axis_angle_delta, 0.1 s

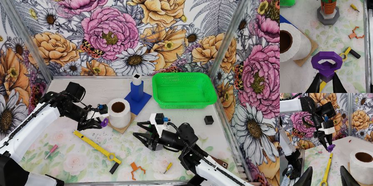R 186 -51 262, 33 94 4, 93 -32 -17, 48. L 247 125 199, 5 -57 -82, -100 -8 0, 21. Camera -145 -50 876, 65 -1 -76, -2 -100 0

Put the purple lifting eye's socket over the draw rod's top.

right position: -1.3 -0.6 1.6; rotation: 0.25 -0.92 0.29 13.4; gripper: 5.0
left position: -1.6 -3.9 2.7; rotation: -0.71 0.01 -0.70 12.2; gripper: 0.0
